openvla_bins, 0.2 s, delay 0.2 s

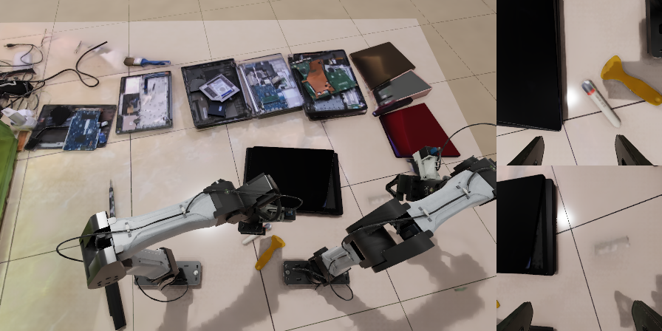R 438 69 749, -16 5 99, 98 16 15, 85. L 36 148 765, 33 30 89, -7 95 -30, 63. Camera 904, -1 -47 -88

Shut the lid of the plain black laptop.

128 128 128 128 128 128 235 128 129 128 128 128 128 171
